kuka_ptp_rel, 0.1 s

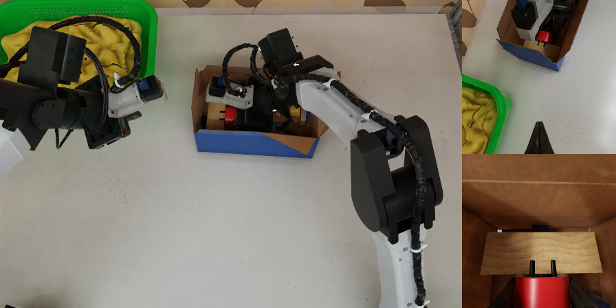R joints 22 130 101 -40 -34 -57, 436 -27 46, 5 63 -78, 100 -8 0, 49. L joints -16 90 82 -51 20 55, 358 142 204, 36 -45 -81, -92 -29 -25, 0. Camera 14 -27 834, 40 1 -92, 0 -100 -1

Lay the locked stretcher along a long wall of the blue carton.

R: PTP_REL {A1 0.01, A2 0.02, A3 -0.02, A4 -0.02, A5 0.07, A6 0.01}
R: GRIP(4.5)
